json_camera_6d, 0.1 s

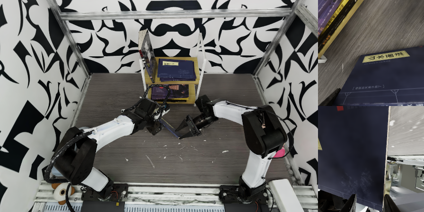R 100 134 842, -82 54 20, 43 81 -40, 36. L -14 75 891, 36 7 93, 59 76 -29, 79. Camera 873, -2 -57 -82
{"right": {"position": [0.100, 0.134, 0.842], "rotation": [0.374, 0.241, 0.896, 0.432, 0.809, -0.398], "gripper": 0.036}, "left": {"position": [-0.014, 0.075, 0.891], "rotation": [0.724, -0.649, -0.232, 0.586, 0.757, -0.289], "gripper": 0.079}}

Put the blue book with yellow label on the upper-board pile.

{"right": {"position": [0.093, 0.120, 0.834], "rotation": [0.300, 0.230, 0.926, 0.419, 0.840, -0.344], "gripper": 0.036}, "left": {"position": [0.004, 0.070, 0.878], "rotation": [0.689, -0.655, -0.311, 0.582, 0.755, -0.303], "gripper": 0.078}}
